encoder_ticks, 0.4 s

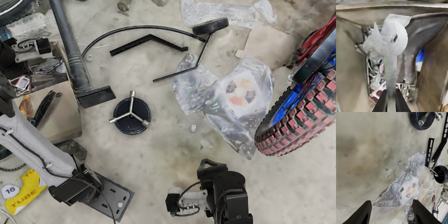R joints 36 41 14 -27 -2 -93, 161 -56 142, 45 38 -81, 62 52 59, 61. L joints 62 123 86 -54 8 104, 199 522 97, 10 -10 -99, -67 -74 1, 12. Camera 90 17 851, 23 11 -97, 45 -89 0
2461,2513,2210,1744,2029,991,61,2750,3449,3025,1431,2141,3232,12

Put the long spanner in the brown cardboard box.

2461,2513,2210,1744,2029,991,60,2749,3510,2992,1522,2144,3217,0
